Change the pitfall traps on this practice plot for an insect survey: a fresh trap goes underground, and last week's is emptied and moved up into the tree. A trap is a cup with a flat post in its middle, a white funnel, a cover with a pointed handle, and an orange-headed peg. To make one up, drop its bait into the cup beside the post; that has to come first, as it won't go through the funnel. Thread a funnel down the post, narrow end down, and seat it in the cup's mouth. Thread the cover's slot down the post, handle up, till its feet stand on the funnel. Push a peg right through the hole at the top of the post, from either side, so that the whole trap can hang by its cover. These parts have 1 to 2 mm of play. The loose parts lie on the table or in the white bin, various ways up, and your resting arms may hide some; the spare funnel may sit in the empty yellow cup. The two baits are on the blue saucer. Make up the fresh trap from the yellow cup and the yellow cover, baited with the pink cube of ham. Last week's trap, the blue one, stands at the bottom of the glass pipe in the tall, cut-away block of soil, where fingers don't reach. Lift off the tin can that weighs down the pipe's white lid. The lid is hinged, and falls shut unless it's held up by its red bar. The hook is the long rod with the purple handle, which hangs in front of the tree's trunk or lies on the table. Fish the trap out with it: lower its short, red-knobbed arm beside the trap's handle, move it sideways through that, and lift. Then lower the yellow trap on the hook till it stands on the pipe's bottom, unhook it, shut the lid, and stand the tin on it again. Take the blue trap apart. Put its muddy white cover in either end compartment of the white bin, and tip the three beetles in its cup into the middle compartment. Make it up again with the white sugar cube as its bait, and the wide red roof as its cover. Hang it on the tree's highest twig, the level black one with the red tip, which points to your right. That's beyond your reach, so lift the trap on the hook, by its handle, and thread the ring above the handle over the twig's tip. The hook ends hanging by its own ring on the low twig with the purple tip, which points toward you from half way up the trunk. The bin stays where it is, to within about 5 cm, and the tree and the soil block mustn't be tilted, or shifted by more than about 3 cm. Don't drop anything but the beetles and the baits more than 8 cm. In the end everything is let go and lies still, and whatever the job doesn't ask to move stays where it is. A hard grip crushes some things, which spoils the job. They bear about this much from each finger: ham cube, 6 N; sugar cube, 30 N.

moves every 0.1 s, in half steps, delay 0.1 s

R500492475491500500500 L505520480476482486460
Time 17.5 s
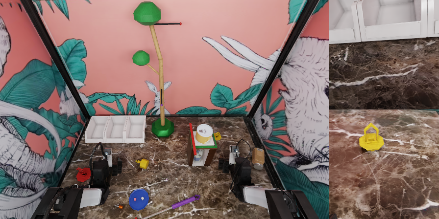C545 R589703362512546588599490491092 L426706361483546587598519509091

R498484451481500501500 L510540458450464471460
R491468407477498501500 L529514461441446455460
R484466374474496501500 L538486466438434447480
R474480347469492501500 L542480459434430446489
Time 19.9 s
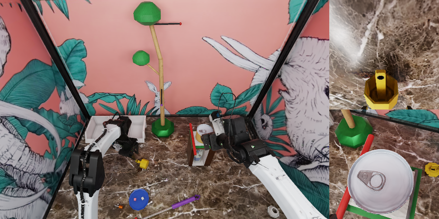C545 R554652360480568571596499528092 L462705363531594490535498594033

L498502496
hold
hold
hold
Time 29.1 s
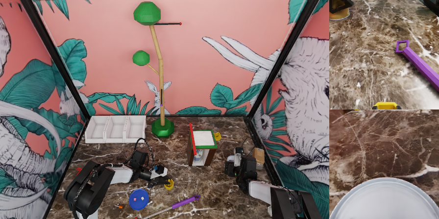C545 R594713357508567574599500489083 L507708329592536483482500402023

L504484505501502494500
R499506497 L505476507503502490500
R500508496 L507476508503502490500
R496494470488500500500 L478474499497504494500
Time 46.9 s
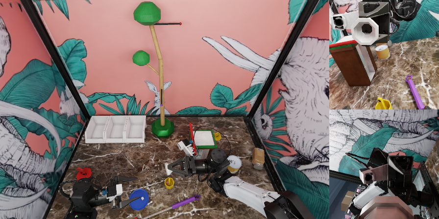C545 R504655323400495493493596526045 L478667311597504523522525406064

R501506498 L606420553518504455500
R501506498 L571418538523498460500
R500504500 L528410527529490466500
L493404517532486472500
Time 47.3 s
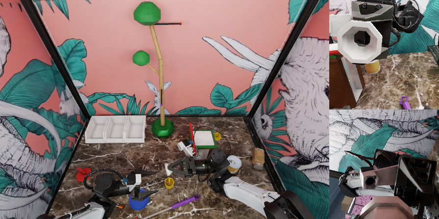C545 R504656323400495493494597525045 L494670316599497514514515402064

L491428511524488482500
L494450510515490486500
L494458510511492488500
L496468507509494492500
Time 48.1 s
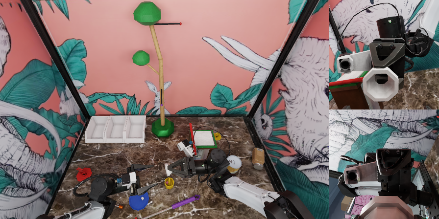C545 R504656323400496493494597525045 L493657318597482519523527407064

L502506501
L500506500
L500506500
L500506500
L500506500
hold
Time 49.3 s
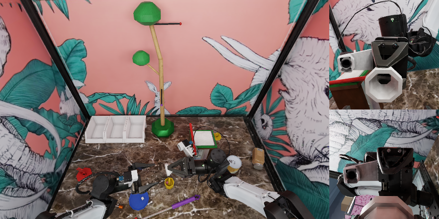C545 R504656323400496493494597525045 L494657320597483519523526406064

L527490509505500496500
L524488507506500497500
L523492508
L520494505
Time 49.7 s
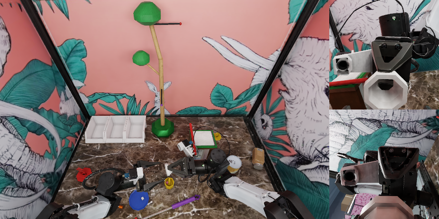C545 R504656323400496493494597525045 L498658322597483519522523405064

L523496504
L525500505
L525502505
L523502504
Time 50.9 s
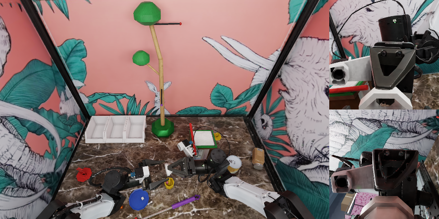C545 R504656323400496493494597525045 L504656323597482519523525406064

hold
hold
hold
hold
L500500500501502498460
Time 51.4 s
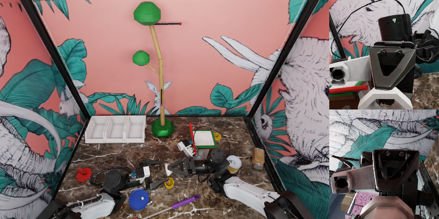C545 R504656323400496493494597525045 L504657323597482519523525406064

L500500500501502498460
L499498497501502498460
L499498497501502498460
L499498497500502500460
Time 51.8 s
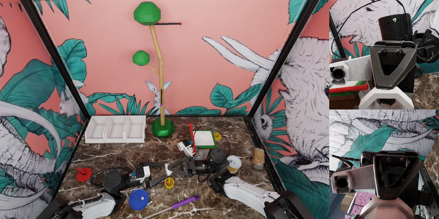C545 R504656323400496493494597525045 L504657323596482519523525406045

L499498497
L499498497
L499498497
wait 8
R500500500502500501520
R500500500502500501520
R500500500502500501518
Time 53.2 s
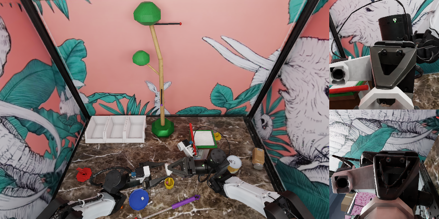C545 R504656323400496493494597525046 L504657323597482519523525406045

hold
R503504502 L498498503
R503506502 L498498503
R528508500499498497500
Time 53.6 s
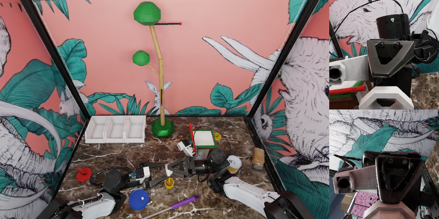C545 R504655323400495493493596526064 L504657322597482517521526406045

R552508497499496497500
R587510492500502479500 L489532507487494515490
R607510485499510461500 L478562510475492532490
R623490473500516436500 L478588515463482557490
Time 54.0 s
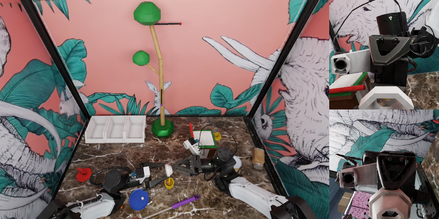C545 R512654325400498497498596528064 L504657322597484518522524405045

R633478472496522415500 L485616519453474579490
R655494503490530405500 L491628520443470592490
R688500522490538396500 L489644519435466603490
R709512541492538392500 L483652509432466608490
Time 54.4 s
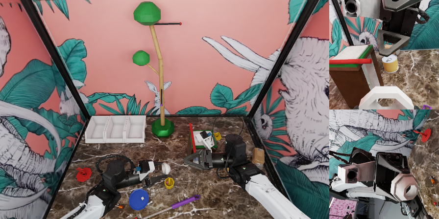C545 R522648329401514507516593534064 L502662326595513530527517405045

R722534555492536392500 L475646500435468610490
R729562563488532392500 L469640494438472610490
R726586564482526398500 L464634491440474606490
R703598556478520409500 L461618487442474603490
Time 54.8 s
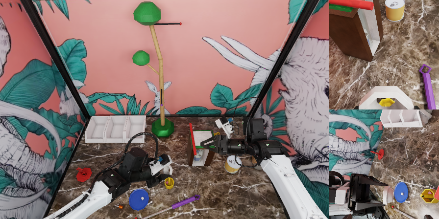C545 R546645345417545533555578531064 L505674329573561532536506407045

R663604542475512426500 L462602483444474599490
R626594542480510438500 L483584497452476585490
R617576562490512444500 L505572512460478574490
R612572587500514447500 L501578507467482557490
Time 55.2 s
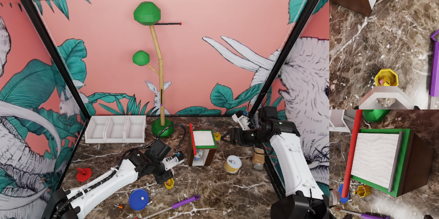C545 R573657358445574539584551519064 L507684332537591520543502410045

R608576605506516448500 L488584493473488547490
R584588619511516453500 L472570477479492534490
R566594627514516455500 L475544479485494522490
R537604625514512460500 L486522485490496513490
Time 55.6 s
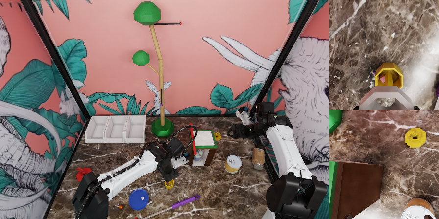C545 R588669374469584545595528513064 L508693333518598512547502412045

R513614618512510463500 L491516488492498509490
R494630604506508469500 L493516489493500508490
R489640593501508473500 L494518490493500508490
R489630572497506480500 L494518490493500508490
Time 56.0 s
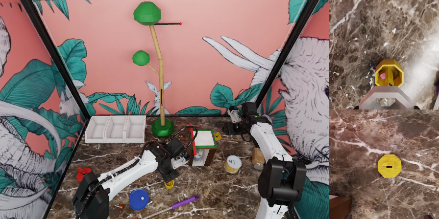C545 R588684392487585552599508512064 L507693333517598511548502412045

R489614556495504485500 L495516493494500506490
R494574531496504491500 L498508496
R499540518498504496500
R501516510
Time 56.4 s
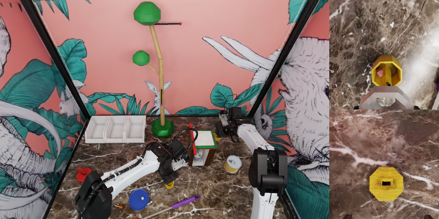C545 R586700399494586550599500512064 L506696332513599508548501412045

R502512505
R501514503
R499516502
R498516499
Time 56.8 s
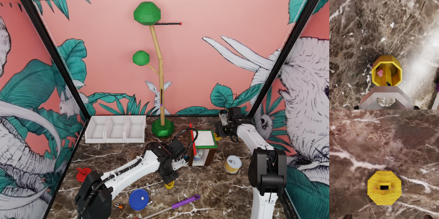C545 R586699400495586552599500511064 L506695332514599508548501412045

R499516497
R498514496
R498508496
R499504497
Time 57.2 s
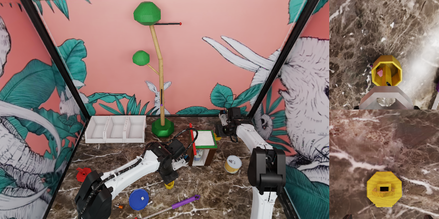C545 R586701401495586551599500510064 L506695332514599508548501412045

hold
hold
hold
R500502496
hold
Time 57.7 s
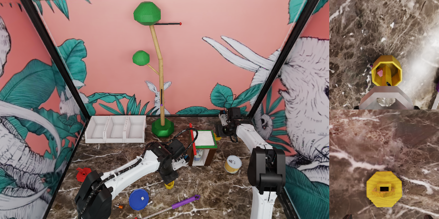C545 R586701401495586550600500510064 L506695332514599508548501412045

hold
hold
R497516505500498500484 L502508501500496500490
R494530515501498498484 L503514499499492502490
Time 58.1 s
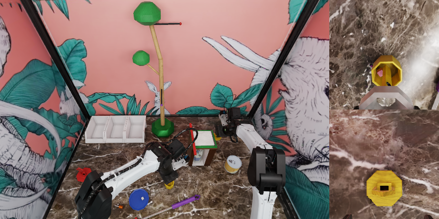C545 R586701400495586550600500510060 L506695332514599508548501412045

R494542519501498498492 L504522500498492503490
R491546525 L506526501499494502490
R491536527 L508530502
R493526528507498499500 L506530501
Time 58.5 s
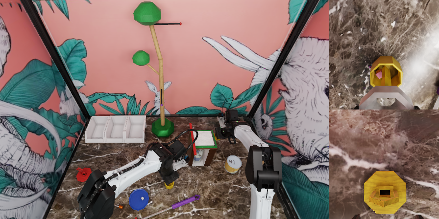C545 R586709401494588547599501510049 L507698332512599507551500414045

R496522528507498499500 L503544499
R496518528507498499500 L501554498
R496512523507498499500 L503546499
R496502519507498499500 L504540500
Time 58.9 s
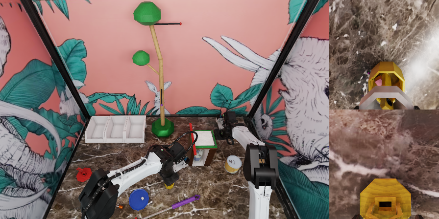C545 R585714403494588547599501511049 L507703332512599507551500414045

R496496516507498499500 L503534499
R497492514507498499500 L501532498
R497492514507498499500 L499532497
R497494514507498499500 L499526497
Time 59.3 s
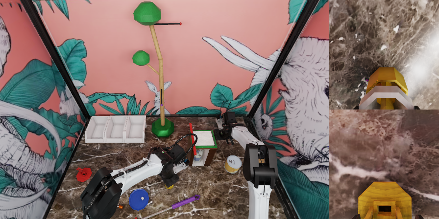C545 R585715404494588547599501511049 L508707332512599508551500414045

R496494511 L498526496
R496496507 L496528495
R498498503 L495530493
L495526493498498503490
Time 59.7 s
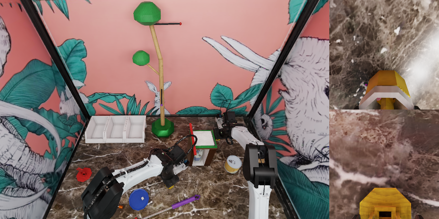C545 R585714405494587550599500511049 L508710332513599508551500414045

L496520495
L498514496
L498514496
L498514496
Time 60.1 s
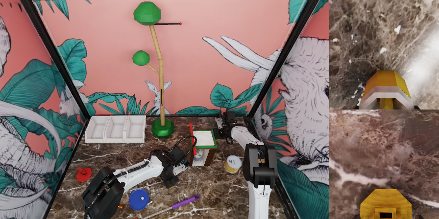C545 R585714405494586550599500511049 L508711332513599508552500415045

L498514496
L496514495
L496512495
L496514495
L496512495
L496512495
L496512495
L496512495
L496512495
R499502497498502499460 L491494492
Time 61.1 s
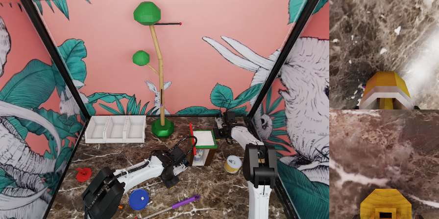C545 R585714405494586550599500512049 L508711332512599508552501415045

R499502497498502499460 L486476488495502504490
R501502498498502499472 L486458488494502506490
R499502497499500502472 L486440488497502505490
R499502497499500502472 L492424493
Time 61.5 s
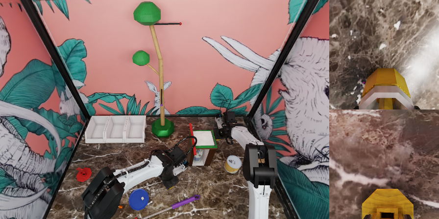C545 R585714405494586550599500512029 L507710331510599507552500415045

L496420495
L496426495
L497430498
L497434498503500495490
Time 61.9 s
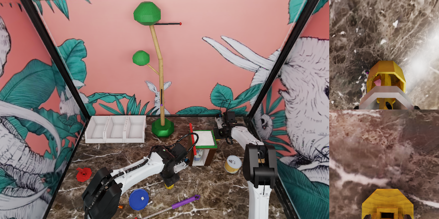C545 R585714405494586550599500512029 L507704332509599506552501415045

L500436500504500493490
L500438500504500493490
L502440501504500493490
L502452501504500493490
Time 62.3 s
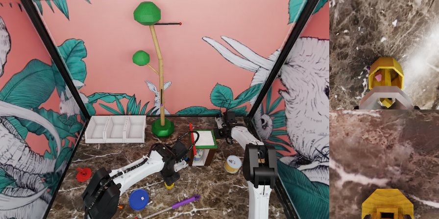C545 R585714405494586550599500512029 L507701332508599506552501415045

L498464499504500493490
L498474496504500493490
L498476496504500493490
L499474497504500493490
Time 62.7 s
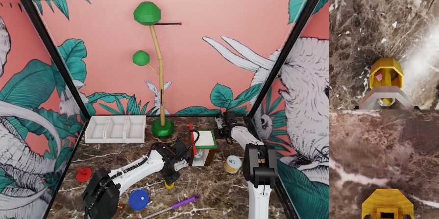C545 R585714405494586550599500512029 L507700332508599506552501415045

L502468501505500491490
L503464502505500491490
L502464501505500491490
L502464501504500493490
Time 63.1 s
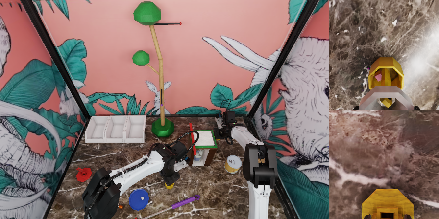C545 R585714405494586550599500512029 L507701332508600506552501415045

L502464501504500493490
L502466501504500493490
L502468501504500493490
L500476500
L500488500
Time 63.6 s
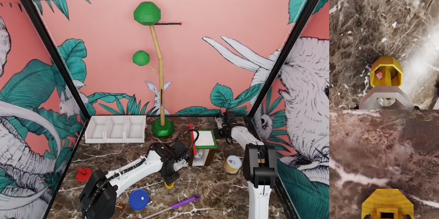C545 R585714405494586550599500512029 L507698332511599508552501415045

hold
hold
hold
hold
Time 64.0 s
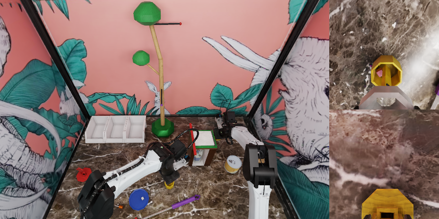C545 R585714405494586550599500512029 L507696332511599508552501415045

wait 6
R500472500 L502512501
R498442499 L503520502499502502490
R500442500 L502520504
R500444504 L502528504
R501446514508500498490 L501538503
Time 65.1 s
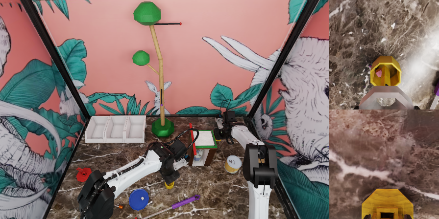C545 R585713403494589546599501512029 L507696332512599508552501415045

R501444519513500498490 L502556501
R502444522513500498490 L500570500
R502444522513500498490 L500562500
R502446522513500498490 L503556502
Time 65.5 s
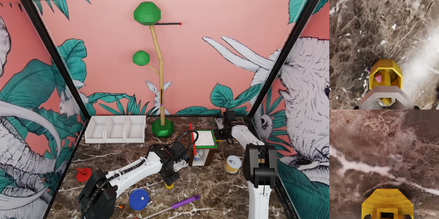C545 R585713402494589544599501512029 L507701332512599508552501415045

R501454519512500500490 L503550502
R500470512509500500490 L502550501
R499488506 L498550499
L498544499
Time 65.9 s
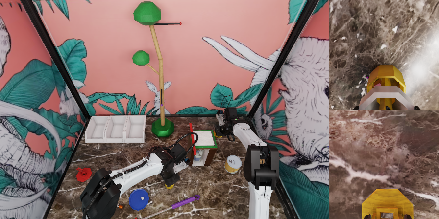C545 R585706405494587549599500512029 L508705332512599508552501415045

R501506503 L497542498
R501506503 L495542497
R501506503 L494544494
R501506503 L494544494
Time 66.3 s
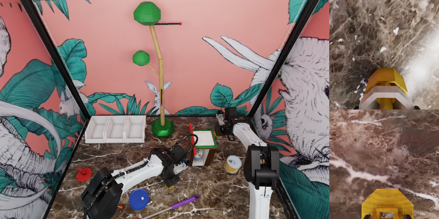C545 R585706405494587549599500512029 L508708332512599509552501415045

R501506503 L496538495
R502506501 L495532497
R502506501 L495528497
R500508500 L494528494497502505490
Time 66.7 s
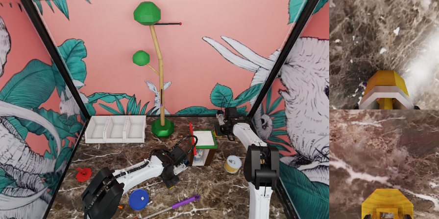C545 R585706405494586550599500512029 L508709332513599509552501415045

R501508498 L494528494497502505490
R499508497 L494528494497502505490
R499508497 L493524496
R499508497 L493516496
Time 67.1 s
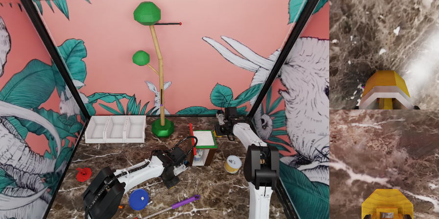C545 R585705406494586550599500512029 L508711332512599508552501415045

R500508496 L493514496
R500508496 L493514496
R499508497 L493514496
R499508497 L493514496
R499508497 L493514496
R502508497 L493514496
R501508498 L493514496
R501506498 L493514496
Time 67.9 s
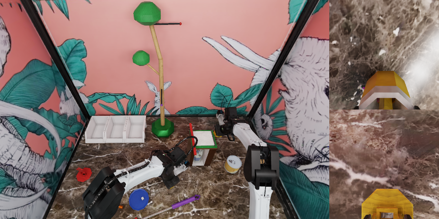C545 R585706405494586550599500512029 L508711332512599508552501414045

R498504499 L493514496
L492514498
L490514497
L493514496
L489496491496500507490
L484478488493500508490
L484460488493500508490
L485440489496500507490
L496426495
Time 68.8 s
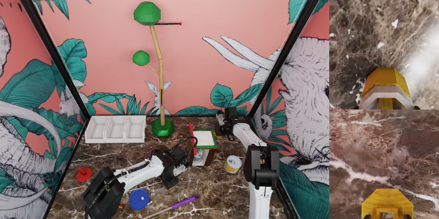C545 R585706405494587550599500512029 L507710331510599506551500414045

L498418499
L498414503504500498490
L500412504505500496490
L499436502505500496490
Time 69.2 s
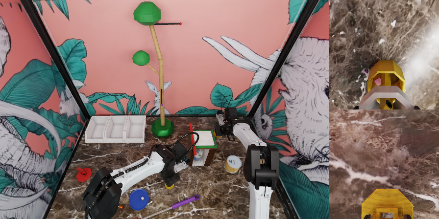C545 R585706405494587550599500512029 L507702331509599505551500414045

L498454499
L497472498
L496474500
L497472498
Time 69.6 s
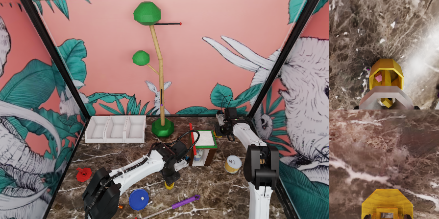C545 R585706405494587550599500512029 L507700332509599505551500414045

L499470502505500496490
L502466501506500494490
L501466503506500494490
L501468503506500494490
L501468503506500494490
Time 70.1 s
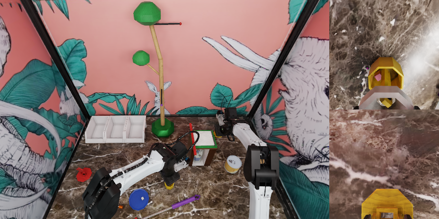C545 R585706405494587550599500512029 L507701331508600505551500414045

L502470501505500496490
L502480501
L500492500
hold
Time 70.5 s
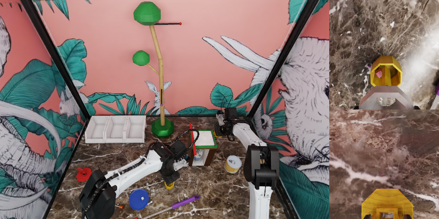C545 R585706405494587550599500512029 L507697331511599507551500414045

hold
hold
hold
hold
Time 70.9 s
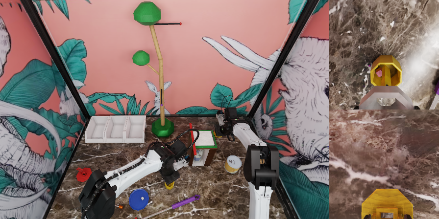C545 R585706405494587550599500512029 L507697331511599507551500414045

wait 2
L502510501
L504518500
L503528499
L502536501
L500554500
L502562501500500500490
